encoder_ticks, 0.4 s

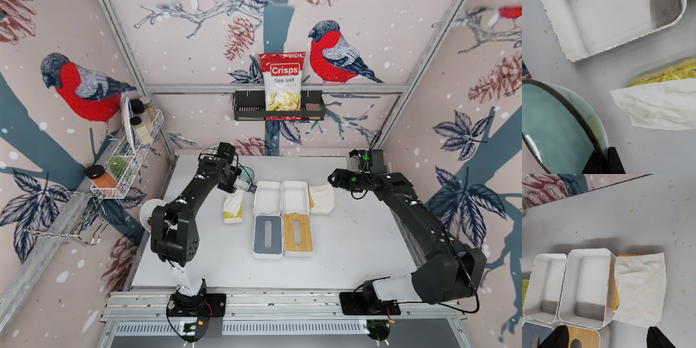R joints 9 80 75 -42 -11 20, 376 -217 236, 63 29 -72, 1 -93 -37, 59. L joints -14 100 90 -53 6 101, 412 180 172, 40 -21 -89, -80 40 -46, 5. Camera -142 82 873, 66 -1 -75, -1 -100 0
2151,2955,2899,1566,1925,2272,59,1886,3191,3073,1449,2119,3197,5

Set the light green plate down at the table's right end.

2238,3230,3288,1178,1673,2314,43,1692,3151,3052,1429,2170,3269,0
